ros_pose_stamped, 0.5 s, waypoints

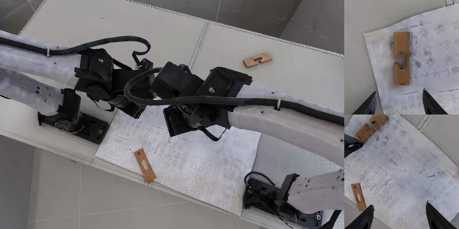R 86 -5 131, 20 19 -96, 63 -77 -2, 71. L 110 163 49, 30 -5 -95, -21 -98 -2, 61. Camera -136 -52 715, 35 14 -93, 37 -93 0
right_pose: {position: {x: 0.0861, y: -0.0053, z: 0.1307}, orientation: {x: -0.933, y: -0.333, z: -0.125, w: 0.057}}
right_gripper: {position: 0.0711}
left_pose: {position: {x: 0.1104, y: 0.1630, z: 0.0493}, orientation: {x: 0.982, y: -0.103, z: 0.156, w: 0.007}}
left_gripper: {position: 0.0611}

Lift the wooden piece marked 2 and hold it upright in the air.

right_pose: {position: {x: 0.0524, y: 0.0119, z: 0.1085}, orientation: {x: -0.928, y: -0.343, z: -0.139, w: 0.048}}
right_gripper: {position: 0.0708}
left_pose: {position: {x: 0.1131, y: 0.1617, z: 0.0513}, orientation: {x: 0.981, y: -0.097, z: 0.168, w: 0.010}}
left_gripper: {position: 0.0600}
